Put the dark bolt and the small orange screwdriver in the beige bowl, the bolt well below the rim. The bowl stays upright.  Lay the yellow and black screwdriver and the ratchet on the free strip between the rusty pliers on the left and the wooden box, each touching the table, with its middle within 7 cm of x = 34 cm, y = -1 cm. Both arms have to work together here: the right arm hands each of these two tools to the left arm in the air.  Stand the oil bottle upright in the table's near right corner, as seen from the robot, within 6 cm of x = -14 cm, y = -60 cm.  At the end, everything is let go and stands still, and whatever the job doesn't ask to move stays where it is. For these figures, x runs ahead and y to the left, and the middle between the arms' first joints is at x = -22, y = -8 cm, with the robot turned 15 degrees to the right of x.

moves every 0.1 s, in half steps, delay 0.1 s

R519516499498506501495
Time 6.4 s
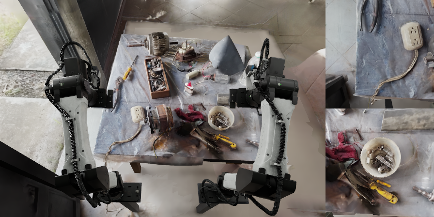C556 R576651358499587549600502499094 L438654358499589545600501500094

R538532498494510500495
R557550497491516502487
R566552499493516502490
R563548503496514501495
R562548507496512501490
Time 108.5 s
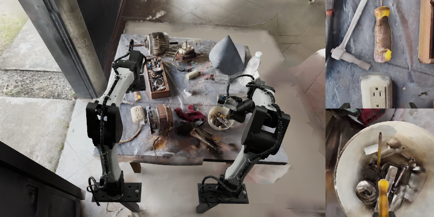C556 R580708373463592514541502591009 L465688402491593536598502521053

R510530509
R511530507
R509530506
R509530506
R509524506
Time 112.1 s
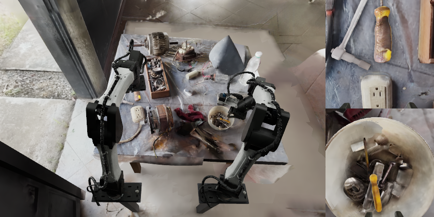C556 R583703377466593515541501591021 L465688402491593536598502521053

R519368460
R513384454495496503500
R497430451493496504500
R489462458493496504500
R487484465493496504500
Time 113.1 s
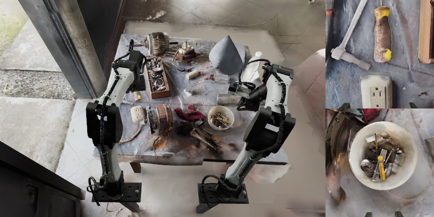C556 R586685373465593512540503591021 L465688402491593536598502521053

R500490494
R499496498
hold
hold
hold
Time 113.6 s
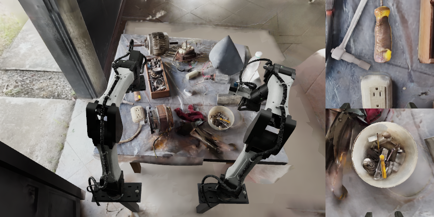C556 R586683372465593513540502592021 L465688402491593536598502521053

hold
hold
hold
hold
hold
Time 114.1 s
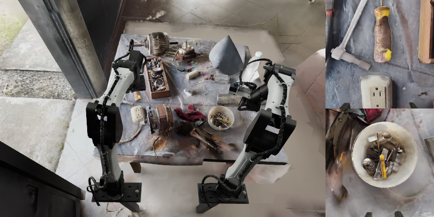C556 R586683372465593513540502592021 L465688402491593536598502521053

hold
hold
hold
hold
hold
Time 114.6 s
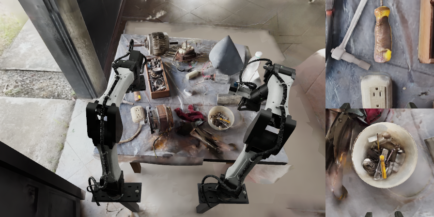C556 R586683372465593514540502592021 L465688402491593536598502521053

done
